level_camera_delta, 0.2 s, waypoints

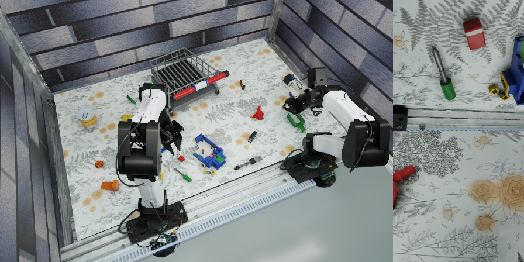R 373 872 769, -29 81 51, 83 -5 55, 36. L -76 839 532, 27 94 -21, 80 -10 59, 24. Camera 955, 0 81 59, 100 0 0

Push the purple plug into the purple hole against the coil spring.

R520498515506517503501 L537510528486488495500
